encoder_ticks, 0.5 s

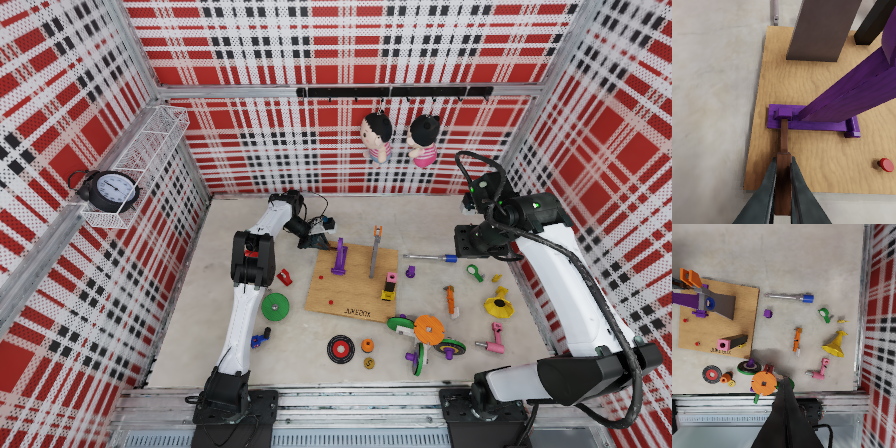R joints 12 81 97 -86 5 12, 280 -256 292, 35 -1 -94, 0 -100 0, 0. L joints -11 154 136 -71 46 88, 478 89 39, -13 -71 -69, -99 16 3, 14. Camera -126 56 880, 64 0 -77, -1 -100 0
2186,2969,3150,1075,2100,2182,0,1928,3797,3593,1235,2569,3048,14

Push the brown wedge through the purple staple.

2186,2969,3150,1075,2100,2182,1,1918,3775,3559,1266,2566,3043,0
